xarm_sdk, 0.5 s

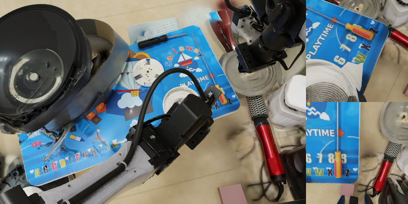R 388 -250 126, 11 6 -99, 22 -97 -3, 18. L 292 -108 80, 44 -54 -72, -79 -61 -3, 6. Camera 108 30 703, 36 -5 -93, -15 -99 0
right.set_servo_cartesian([387.8, -249.9, 126.5, -178.3, -6.9, 12.6])
right.set_gripper_position(171)
left.set_servo_cartesian([292.4, -108.1, 79.6, -177.8, -44.0, -53.6])
left.set_gripper_position(58)

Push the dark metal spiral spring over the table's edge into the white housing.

right.set_servo_cartesian([391.5, -256.7, 133.4, -179.2, -8.3, 12.8])
right.set_gripper_position(170)
left.set_servo_cartesian([319.6, -101.6, 27.4, -181.1, -41.9, -55.5])
left.set_gripper_position(0)
